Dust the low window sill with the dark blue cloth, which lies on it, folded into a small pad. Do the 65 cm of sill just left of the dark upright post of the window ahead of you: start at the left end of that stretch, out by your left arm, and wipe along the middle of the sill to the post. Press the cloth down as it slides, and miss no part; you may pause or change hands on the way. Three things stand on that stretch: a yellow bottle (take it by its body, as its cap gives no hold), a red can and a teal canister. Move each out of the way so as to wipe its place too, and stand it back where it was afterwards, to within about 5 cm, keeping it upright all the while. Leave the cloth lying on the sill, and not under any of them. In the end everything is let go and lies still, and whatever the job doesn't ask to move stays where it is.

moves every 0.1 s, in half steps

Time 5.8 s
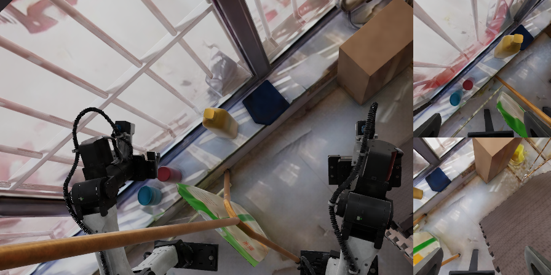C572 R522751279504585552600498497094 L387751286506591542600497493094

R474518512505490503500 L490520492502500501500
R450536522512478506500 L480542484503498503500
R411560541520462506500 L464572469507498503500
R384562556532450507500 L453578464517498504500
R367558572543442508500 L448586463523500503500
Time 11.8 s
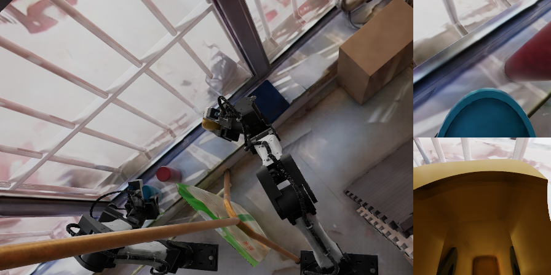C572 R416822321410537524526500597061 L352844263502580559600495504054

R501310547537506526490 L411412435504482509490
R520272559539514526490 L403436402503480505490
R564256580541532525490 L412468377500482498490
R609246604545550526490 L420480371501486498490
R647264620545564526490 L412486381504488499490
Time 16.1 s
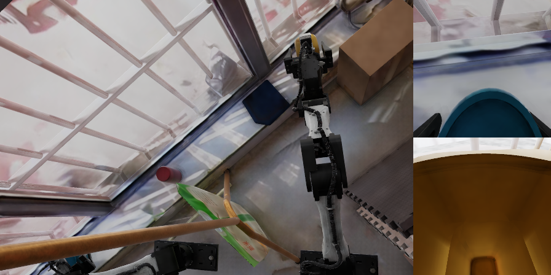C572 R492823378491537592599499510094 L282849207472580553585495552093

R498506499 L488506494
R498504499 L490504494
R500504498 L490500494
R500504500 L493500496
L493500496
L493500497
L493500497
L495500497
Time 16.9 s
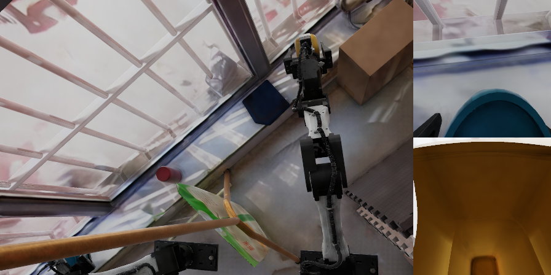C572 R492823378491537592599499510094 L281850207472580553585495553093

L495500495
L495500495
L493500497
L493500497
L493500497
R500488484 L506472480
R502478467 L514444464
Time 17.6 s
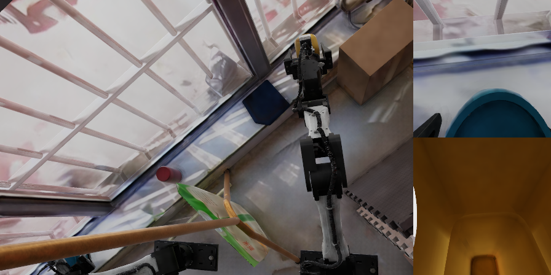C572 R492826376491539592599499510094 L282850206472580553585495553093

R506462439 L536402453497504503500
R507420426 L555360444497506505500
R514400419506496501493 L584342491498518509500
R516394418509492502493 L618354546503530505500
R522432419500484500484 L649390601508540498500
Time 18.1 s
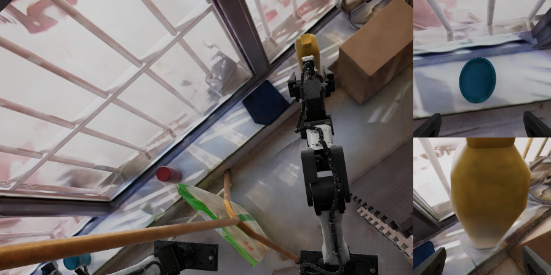C572 R494826357491547588599500511084 L293829200470581551587500550093

R522476417489478498487 L655410626512544497500
R496516431481470496480 L654428641514548499500
R463538437476462493487 L653438643515548501500
R419542453476454493484 L650458641515548503500
R393550457473452492490 L654474641515546501500
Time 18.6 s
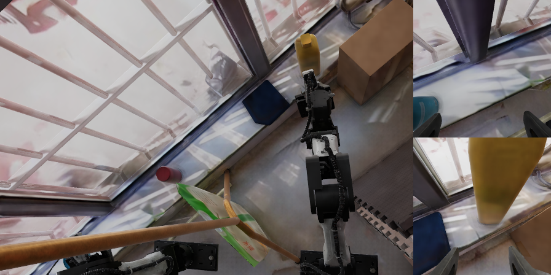C572 R491832346480556580597499525055 L320820224487579560597497524093

R379558465471452490487 L651490637515546501500
R377566473471454490492 L646500634515544503500
R382564480473456490489 L635510631514542505500
R387562481475460489493 L629518628514540507500
R393556482475462489491 L619524624514536507500
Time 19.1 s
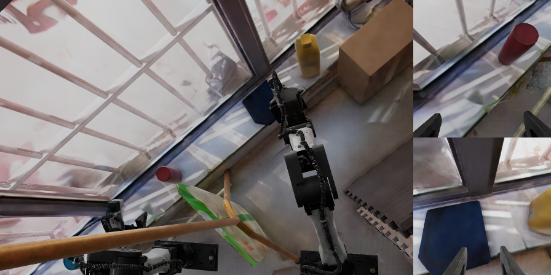C572 R467843345465566566588498548037 L351824251511576564599494490093

R397554481477464489494 L611528622515532505500
R419544480477470491494 L586522603515522505500
R439538477480474492500 L562514588515514505500
R470526476482482494500 L524500558514502507500
R489516480486488495500 L504494534512496506500
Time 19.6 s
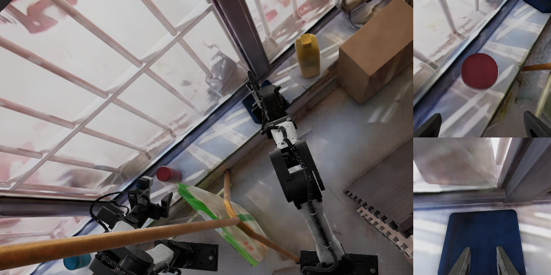C572 R452850344460572557580498559031 L367829267522574564596495472093

R498508482489490496500 L495494514509494502500
R497504486489492498500 L501496504504496501500
R497504486492492500500 L508500498
R497502488492492500500 L512500497
R497502488492492500500 L512500497
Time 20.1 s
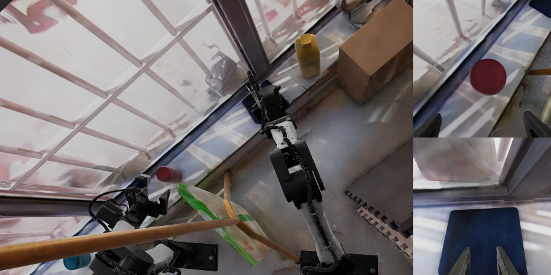C572 R453850344460573556580498560031 L366829269520573566597497475093

R497502488492492500500 L511500495
R497502488492492500500 L511500495
R497502488492492500500 L511500495
R497502488492492500500 L511500495
R498502490494494499500 L511500495
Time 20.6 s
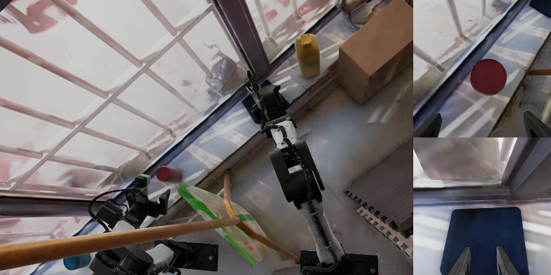C572 R452850343459574554579499561031 L366829269519573566597497475093

R498502492494496499500 L511500495
R499502494 L511500495
L511500495
L511500495
L511500495
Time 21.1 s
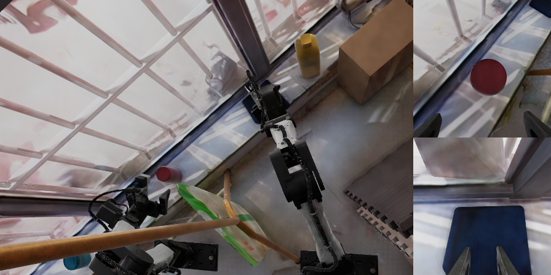C572 R452851342459575552578500562031 L366829269519573566597497475093

L513500495
L512500497
L513500495
L511500495
L511500495
L511500495
L511500495
L511500495
R500518516 L519524520
R498534533 L525548544
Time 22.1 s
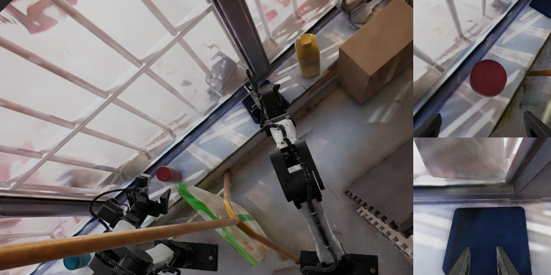C572 R451851344458575552578500563031 L367831270521573566596495474093

R497552531 L525568564
R502562516 L510566576506496507500
R510568489493500496500 L488542571509492512500
R516568480488500494500 L478522563514490515500
R524580462484502492500 L470498548514490515500
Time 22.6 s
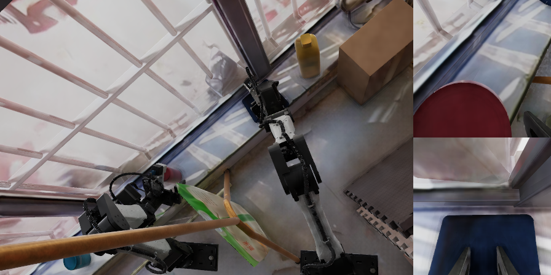C572 R449858347457575551577500564031 L374844279525574562596491472093

R532598443474502487500 L473490535511492514500
R533598441474504487500 L477486526509496512460
R535596438474504487500 L482490519506498509460
R535594438474504487500 L487492515506500507460
R535592438474504487500 L489492513506500507480
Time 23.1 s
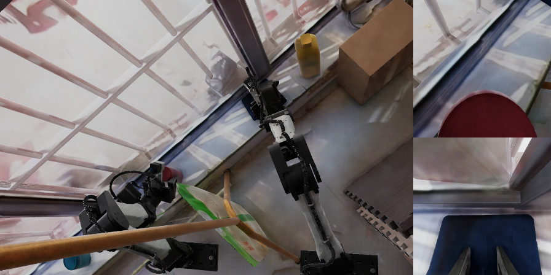C572 R449858348457574552577500564031 L372844281522573565597494475054

R535592438474504486500 L489492513506500507481
R535592438474504486500 L489492513506500507481
R535592438474504486500 L489492513506500507481
R516594420473502488500 L482470512508498508490
R496594402471500488500 L478446511510498508490
R477594384471500488500 L456418488508488506490
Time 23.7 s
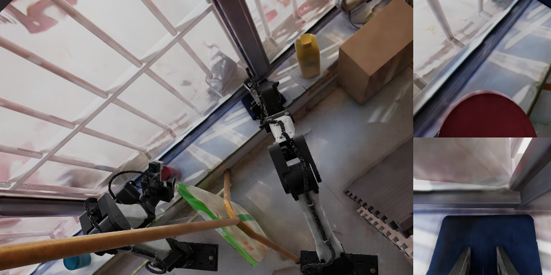C572 R449859348456573553577500564031 L370840282519572567597497476054

R459590370470500486500 L438400463505480505490
R440590350468500485500 L411428418502468500490
R431590335464498486500 L406464389496464493490
R437588336463498484500 L408494372495462487490
R450586341463502484500 L411494375500464490490
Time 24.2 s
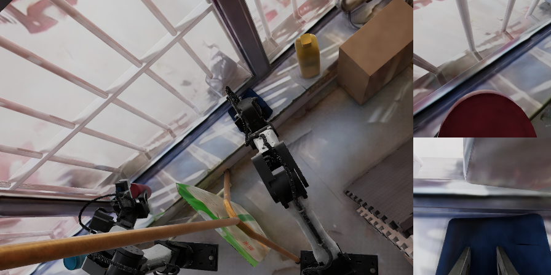C572 R434859338455571554576498565030 L349830266496572569600500505054

R462586347465504482500 L404488387505466495490
R464584346465504482500 L397488393507466496490
R464584348465504482500 L394490398507466496490
R467582352465504482500 L390490398508464498490
R486554395474506486507 L385490402508462500490
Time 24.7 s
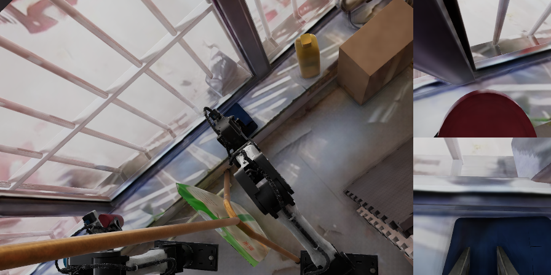C572 R418860324455571554575499566031 L320830238471573562591501541054

R504532431481506490507 L380490401508458500490
R519494459486508491510 L397510419508464498490
R523456474490508494508 L412530432508468498490
R552430467492506494500 L448548461506480499490
R578410463492506494500 L473552480504488501490
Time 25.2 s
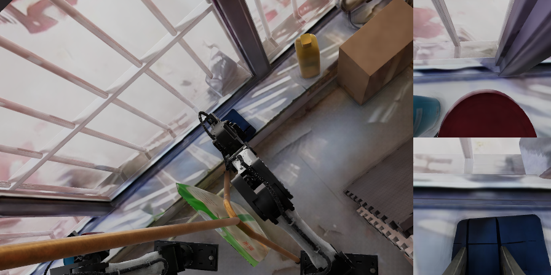C572 R419855318457574551576500565040 L304837225461572557581496559054

R614406461495504497496 L481538490503494505490
R633402473500502500495 L484526492502496508490
R647406478505500503493 L490520492499498504490
R644410476507496503500 L498518492498498500490
R615420473509494504495 L501510494
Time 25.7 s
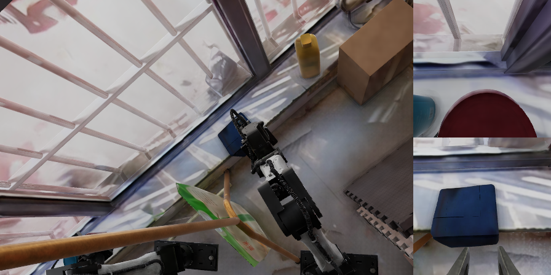C572 R447843311460578548578501562032 L303844224460572556580497560054

R589426477509492504500 L499504494
R545446483509492504500 L499500494500498502540
R520466487507492503500 L499502494500498502540
R503478487504494501500 L501502496500498500528
R504482489 L505504497
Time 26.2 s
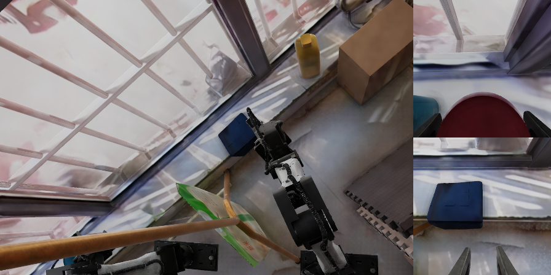C572 R455837310458576549576500565030 L302843224459572556580499561093

R504482489 L507504496
R504482489 L507504496
R504482489 L507504496
R504482489 L507504496
R506482490 L507504496
R506482490 L507504496
R504482493 L508504498
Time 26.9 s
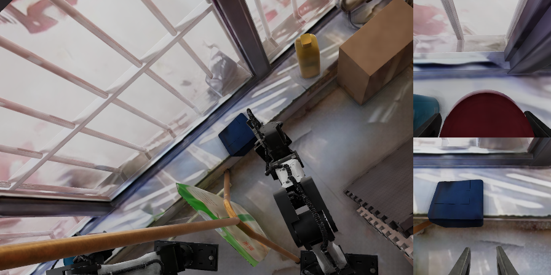C572 R455837309458576549576500565030 L302843223458572556579499561093

R501480496 L506504501
R501480496 L506504501
R501480498 L507504503
R503482497 L507504503
R503482497 L507504503
R501482498 L507504503
R501482496 L506504501
R501482496 L506504501
R501482498 L507504503
R503482497 L507504503
R501482498 L506504501
R501482498 L506504501
R501482498 L507504503
R501482498 L507504503
R501482498 L506504501
R501484498 L506504501
R502490500 L507504503
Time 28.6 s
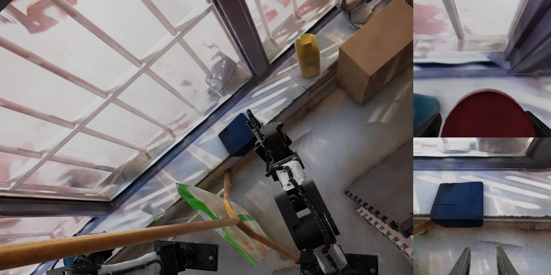C572 R456835309457575550576500565030 L302843223458572556579498561093

R501496498 L507504503
L507504503
L506504501
L506504501
L506504501
R471516507 L518486488
R440534514502500501500 L527468475
R397562526503502503500 L543438455
